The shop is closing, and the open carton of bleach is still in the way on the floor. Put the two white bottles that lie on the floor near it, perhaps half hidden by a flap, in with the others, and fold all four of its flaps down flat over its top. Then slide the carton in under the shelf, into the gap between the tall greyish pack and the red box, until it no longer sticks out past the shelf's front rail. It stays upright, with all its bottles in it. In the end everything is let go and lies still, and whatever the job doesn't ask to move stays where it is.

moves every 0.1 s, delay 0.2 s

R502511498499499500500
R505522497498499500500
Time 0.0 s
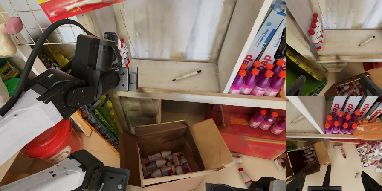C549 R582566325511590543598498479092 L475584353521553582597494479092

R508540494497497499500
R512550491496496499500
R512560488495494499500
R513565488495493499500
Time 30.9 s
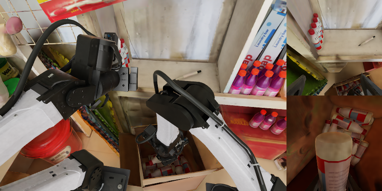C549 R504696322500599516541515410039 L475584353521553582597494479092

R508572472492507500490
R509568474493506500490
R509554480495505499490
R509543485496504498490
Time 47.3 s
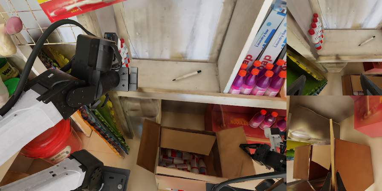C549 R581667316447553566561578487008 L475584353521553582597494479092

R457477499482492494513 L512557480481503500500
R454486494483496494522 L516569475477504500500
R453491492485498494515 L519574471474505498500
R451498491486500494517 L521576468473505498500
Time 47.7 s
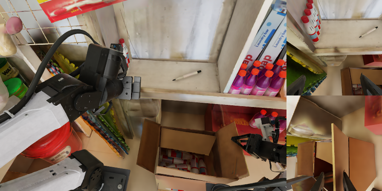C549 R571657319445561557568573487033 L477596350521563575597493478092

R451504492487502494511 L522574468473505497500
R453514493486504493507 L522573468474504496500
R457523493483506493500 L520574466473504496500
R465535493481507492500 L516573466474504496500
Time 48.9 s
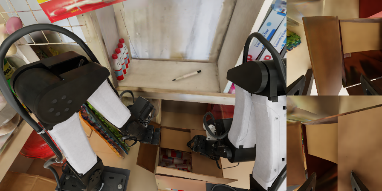C549 R536673320455581536581554480056 L491662332531593521594474476092

R547479499505501494509 L550477493501502500500
R557483494507498495511 L550483493503503502500
R557486491508494496507 L553489495505503503500
R557490492510491496509 L550505495505504505500
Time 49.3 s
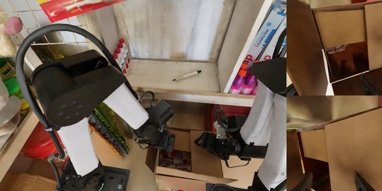C549 R547670319459584537579552469070 L506661324530595512591475468092

R559490499513489495506 L544518493504504507500
R562492501514488493508 L533532494502504508500
R562494499513487492505 L527539495502504508500
R558499497511488493507 L517546497501503507500
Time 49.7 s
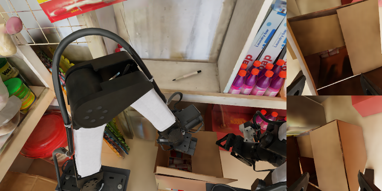C549 R568668316458581541575557465081 L524663321528595513589480460092

R553504494509488494505 L513548498501504506500
R540506494507489494500 L506541499500503505500
R531506494506490494500 L504533499500503504500
R513505495503491496500 L503518500
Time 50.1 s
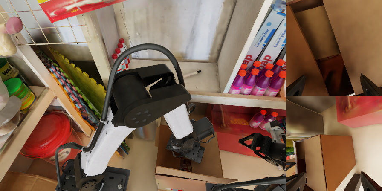C549 R589667315458577548576559472089 L530678320521597511589486456092

R503504495501492497500 L503512500
R495504496500493498500 L502511500
R494504496499494498500 L502511499
R494504496498495499500 L502511499
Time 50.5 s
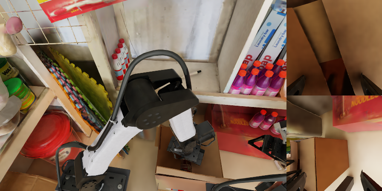C549 R596667315458576550579558478089 L530682320519597512589488455092

R495504496498496499500 L502511499
R495504496497497499500 L502511498
R497504496497498499500 L502511498
R498503497 L501511498
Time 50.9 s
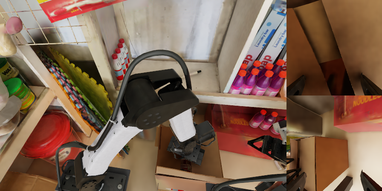C549 R596667315458576550579557480089 L531682320519597512589488455092

R498502498 L501511498
R498501499 L501511498
R498500499 L501511498
L501511498
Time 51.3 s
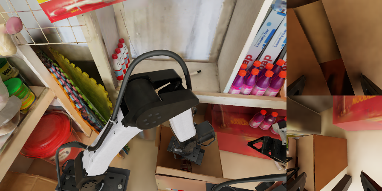C549 R596668314458577548580556480089 L531682320519597512589488455092

L501511498
L501511498
L500501500499503501500
L500490502499504501500
L496470508499510502500
L495450513499515502500
L497434518501523499500
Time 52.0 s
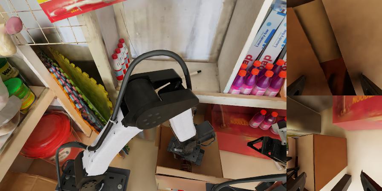C549 R595668314458577547580556480089 L529681319516598511588491453092

L495430516502529499500
L490439502504534501500
L486448490506536502500
L481459476508536503500
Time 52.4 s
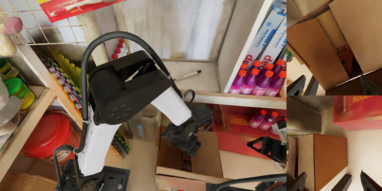C549 R595668313458577547580556480089 L524663322512599507577495437092

L473468464510535506500
L471478457512534508500
L470483455514532509500
L478506468512525508500
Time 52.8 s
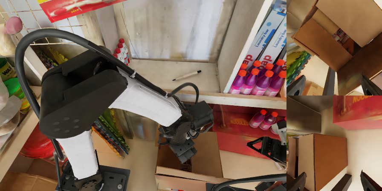C549 R595668313458577547580556480089 L519649312512599509550502414092

L486526482510519506500
L492537506507512505500
L492541521505509507500
L495529536503506506500
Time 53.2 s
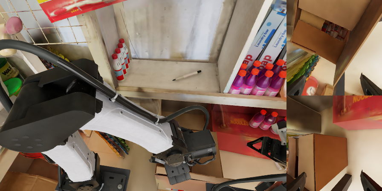C549 R595668313458577547580556480089 L515651300512598516525512404092

L496518547502504506500
L500515550500504505500
L509516550499505502500
L510527541497506501500
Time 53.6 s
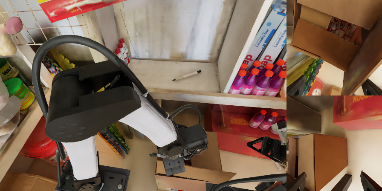C549 R595668313457577547580556480089 L514660311508598518523516404092

L507536532496506501500
L504545519496506502500
L502548512497505502500
L501540506497503502500
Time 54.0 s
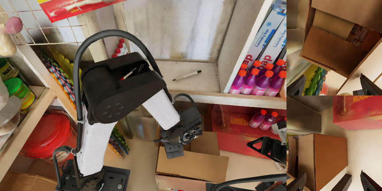C549 R595668313457577547580556480089 L516669326507598518521516404092

L500532503497502501500
L502518502
L502512502
L502502497500498498484
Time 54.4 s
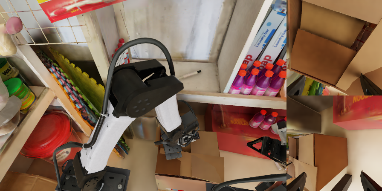C549 R595668313457577547580556480089 L516681328505599515518514403092

L502492493502496496484
L501482477506491491471
L500473463509486486478
L504471457512482480475
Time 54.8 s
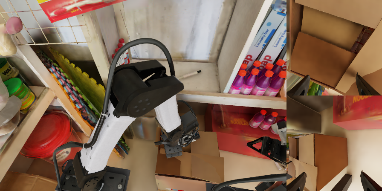C549 R595668313457577547580556480089 L517681328508598516519514403077

L502477457513478478484
L496487459512476477479
L493493461512475476485
L492500465512474475480
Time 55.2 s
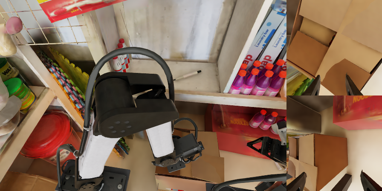C549 R595668313457577547580556480089 L520673313525593527529519406040

L488508468511474475486
L482520472512475475481
L483524476513476472487
L487534479513478469500
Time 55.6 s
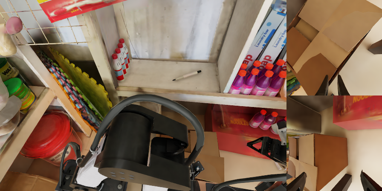C549 R595668313457577547580556480089 L521673294544579543550518415007

L495539480513480464500
L497547485512483463500
L497550490511486463500
L499552497510488466500
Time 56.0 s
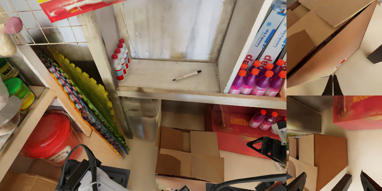C549 R595668313457577547580556480089 L517685284552564557562517424000

L502554499508491467500
L509554505506492470500
L513555511505493473500
L520541522505493479500
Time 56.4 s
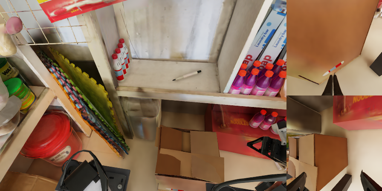C549 R595668313458577547580556480089 L516710280559538571574508434000

L524527532505493486500
L520507534508494495500
L512498530512496506500
L501496520512499510500
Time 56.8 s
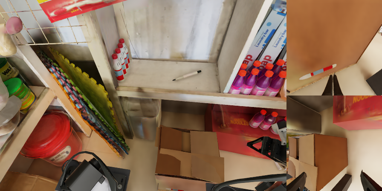C549 R595668313458577547580556480089 L522725284561527574579484441000

L495498513510500509500
L492499509508501507500
L492499508507500505500
L491499509506499504500
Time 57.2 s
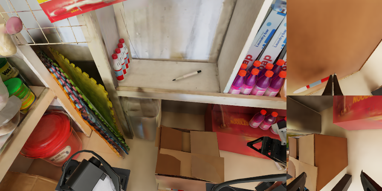C549 R595668313458577547580556480089 L527725289559524577581488443000

L490499509506499503500
L492499508504499502500
L494499506503499502500
L498499503
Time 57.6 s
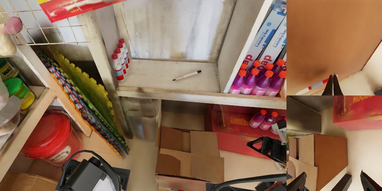C549 R595668313458577547580556480089 L526725290558523578581492442000

hold
hold
hold
hold
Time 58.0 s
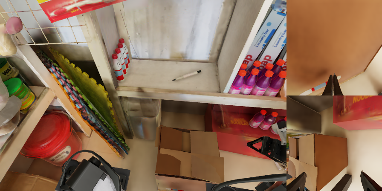C549 R595668313458577547580556480089 L526724291557522579582493442000

L502500505499501499500
L504500510
L496502514503501505500
L488505514506501511500
L485506513506500511500
L482506516505498510500
